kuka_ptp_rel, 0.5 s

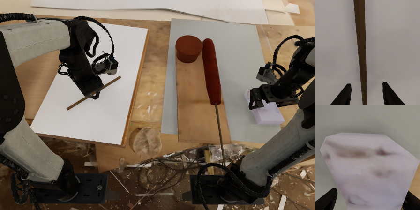R joints -33 108 72 -55 0 -40, 274 -408 33, -3 3 -100, 12 -99 -3, 94. L joints -5 101 69 -60 0 45, 302 205 62, -4 0 -100, -76 -65 3, 46. Camera -37 -11 597, 48 -2 -88, 1 -100 2

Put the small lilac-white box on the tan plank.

R: PTP_REL {A1 -0.10, A2 0.38, A3 0.22, A4 -0.48, A5 -0.08, A6 -0.04}
L: PTP_REL {A1 -0.03, A2 -0.10, A3 -0.49, A4 0.18, A5 -0.09, A6 0.06}
L: GRIP(45.4)
